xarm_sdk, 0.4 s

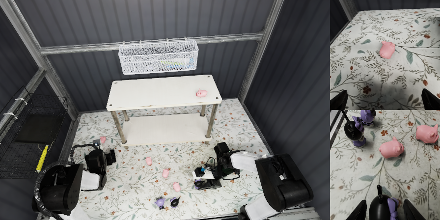R 186 -148 38, -9 75 -66, 99 12 0, 49. L 397 330 48, 86 22 -45, 20 -98 -10, 94. Camera -120 10 874, 69 -4 -72, -10 -99 -4
right.set_servo_cartesian([186.0, -148.0, 37.8, -180.0, -48.8, 96.6])
right.set_gripper_position(448)
left.set_servo_cartesian([397.4, 330.3, 47.5, -168.0, -62.4, 0.8])
left.set_gripper_position(850)

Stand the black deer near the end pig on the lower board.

right.set_servo_cartesian([186.1, -147.0, 39.7, -180.1, -49.3, 96.7])
right.set_gripper_position(317)
left.set_servo_cartesian([397.5, 330.3, 47.6, -168.0, -62.5, 0.8])
